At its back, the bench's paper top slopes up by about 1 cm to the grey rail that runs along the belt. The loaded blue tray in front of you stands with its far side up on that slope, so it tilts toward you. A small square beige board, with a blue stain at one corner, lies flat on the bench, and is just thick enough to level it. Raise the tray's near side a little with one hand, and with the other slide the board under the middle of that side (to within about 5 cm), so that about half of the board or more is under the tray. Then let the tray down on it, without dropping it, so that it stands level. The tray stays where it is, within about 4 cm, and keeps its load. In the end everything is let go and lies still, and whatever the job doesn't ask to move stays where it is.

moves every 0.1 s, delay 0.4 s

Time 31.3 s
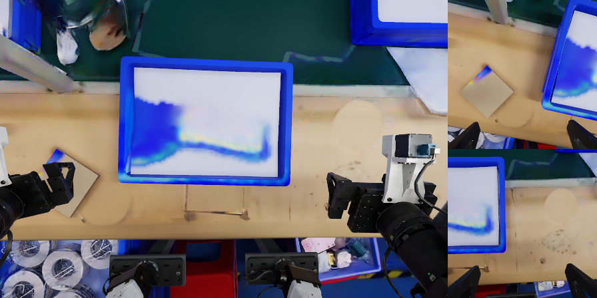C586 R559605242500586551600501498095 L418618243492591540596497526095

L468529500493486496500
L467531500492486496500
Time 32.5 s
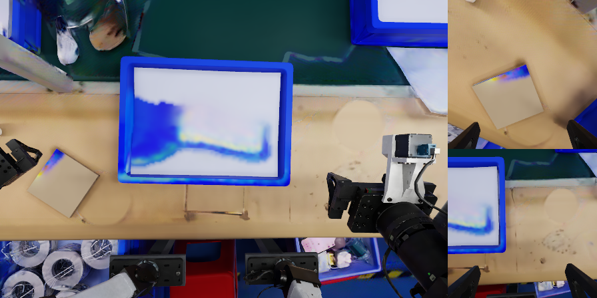C586 R559605242500586551600501498095 L386647245493598518577494563095

L480528497493487497500
L486521497494489497500
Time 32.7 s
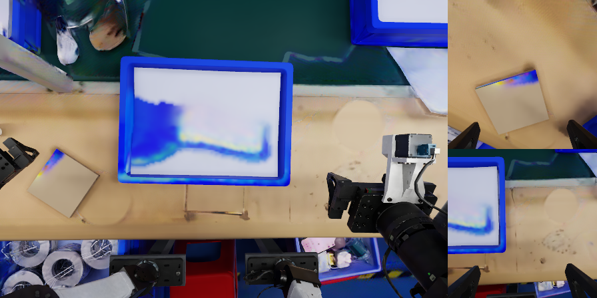C586 R559605242500586551600501498095 L382652245494599514572495569095

L490518497495491498500
L492515497495492498500
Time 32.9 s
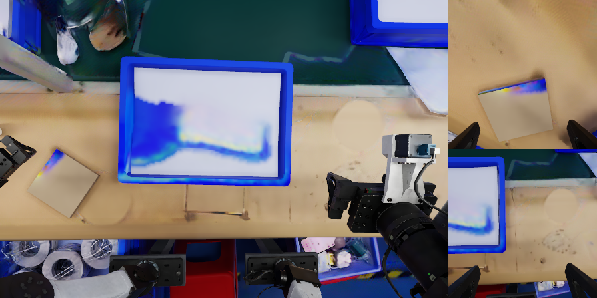C586 R559605242500586551600501498095 L379656245494599511569496572095

L494515496495493498500
L495514495495493498500
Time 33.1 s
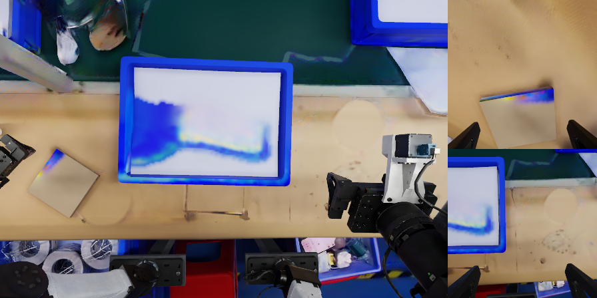C586 R559605242500586551600501498095 L376661245495600508565497576095

L496513494495494498500
L497511495496495498500
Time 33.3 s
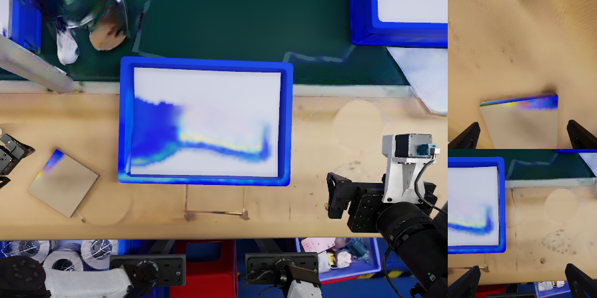C586 R559605242500586551600501498095 L374663246496600507562497578095

L497511495496495498500
L497512495496495498500
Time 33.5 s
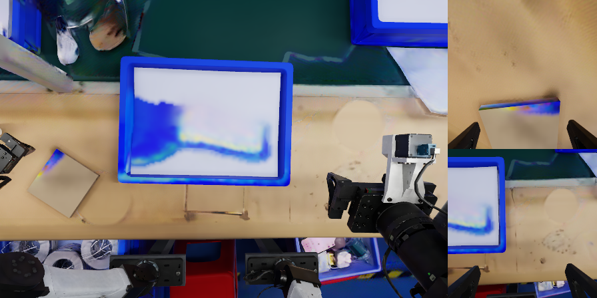C586 R559605242500586551600501498095 L373665246496600505559498580095

L498511495495496498500
L498509495496497498500
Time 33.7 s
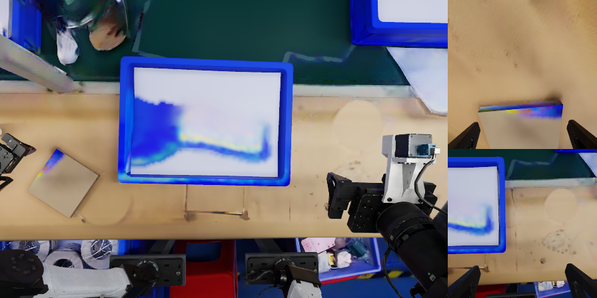C586 R559605242500586551600501498095 L372667246496600504558499582095

L499506495496497498500
L501504494497498498500
